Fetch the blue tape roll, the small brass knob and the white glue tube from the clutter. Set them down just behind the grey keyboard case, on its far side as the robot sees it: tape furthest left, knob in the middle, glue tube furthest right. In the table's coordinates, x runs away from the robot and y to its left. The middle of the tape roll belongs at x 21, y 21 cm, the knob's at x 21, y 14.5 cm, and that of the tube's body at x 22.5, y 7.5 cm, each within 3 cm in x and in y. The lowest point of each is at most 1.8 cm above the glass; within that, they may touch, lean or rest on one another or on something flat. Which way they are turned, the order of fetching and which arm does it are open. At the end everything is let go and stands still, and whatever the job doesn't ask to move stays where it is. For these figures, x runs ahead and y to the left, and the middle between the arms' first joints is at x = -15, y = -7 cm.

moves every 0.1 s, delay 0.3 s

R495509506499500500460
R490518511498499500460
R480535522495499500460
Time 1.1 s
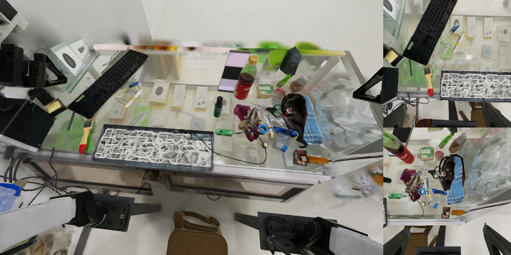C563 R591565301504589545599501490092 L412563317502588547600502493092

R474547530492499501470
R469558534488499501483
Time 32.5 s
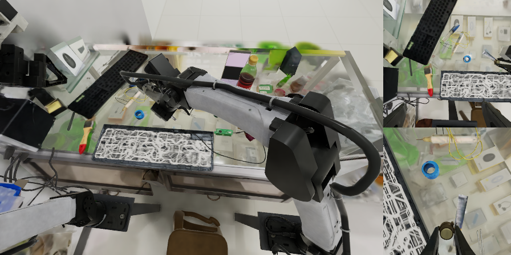C563 R464619332455584530554499584018 L412563317502588547600502493092

R491535504499506497490
R494528503500505498490
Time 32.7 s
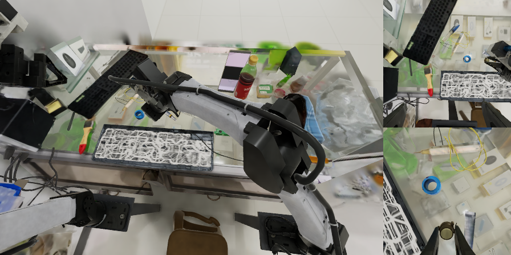C563 R457623334455583532559501581018 L412563317502588547600502493092

R495519501501504498490
R496515500501503498490
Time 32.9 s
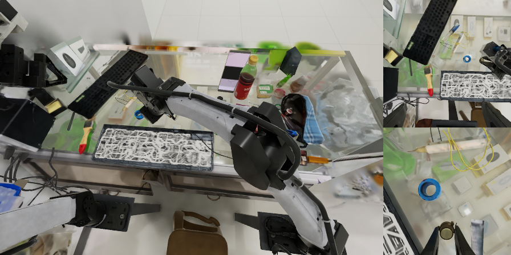C563 R455629335457584532561501579018 L412563317502588547600502493092

R497515499500503498490
R497515499500503498490
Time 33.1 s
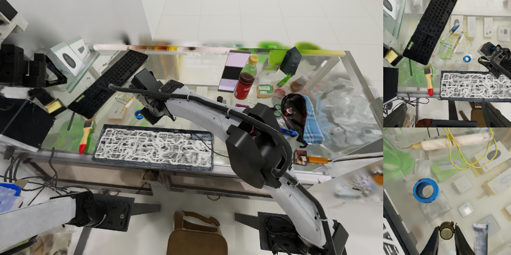C563 R454631335457584533562501578018 L412563317502588547600502493092

R497516499500503498490
R497516499500503498490
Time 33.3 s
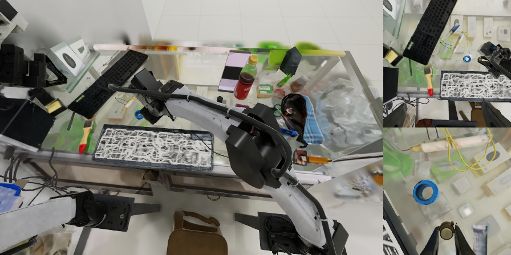C563 R454631336457584533563501578018 L412563317502588547600502493092

R498514498500502498490
R499508499
hold
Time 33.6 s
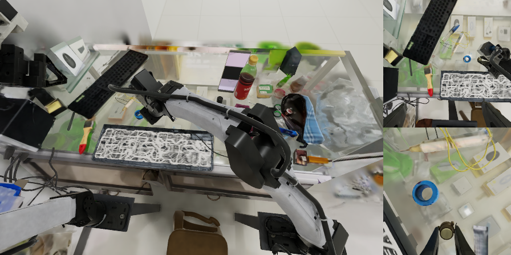C563 R454632336457584534563501577018 L412563317502588547600502493092

hold
hold
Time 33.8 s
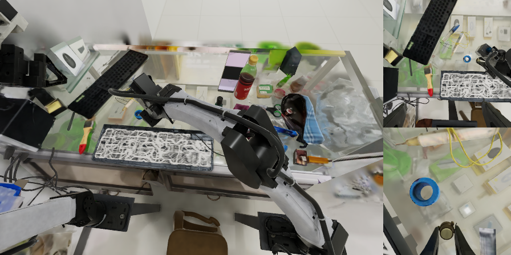C563 R453634335459585534564501577018 L412563317502588547600502493092

hold
hold
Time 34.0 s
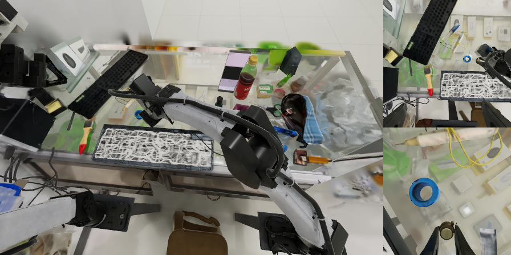C563 R453635335459585534564500577018 L412563317502588547600502493092

R500501500500500499515
R500501500500500499515
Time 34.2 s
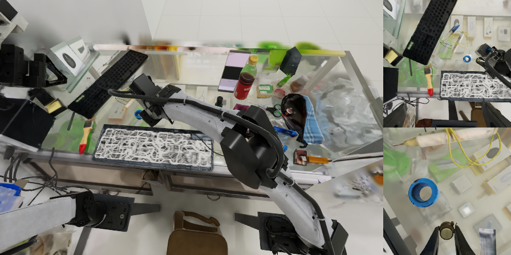C563 R453635335459584535565500576018 L412563317502588547600502493092

R500500500500500500511
hold
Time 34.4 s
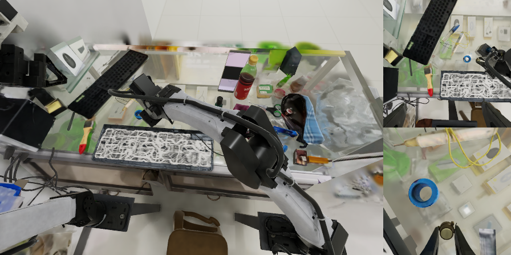C563 R453635335459584535565500576020 L412563317502588547600502493092

hold
hold
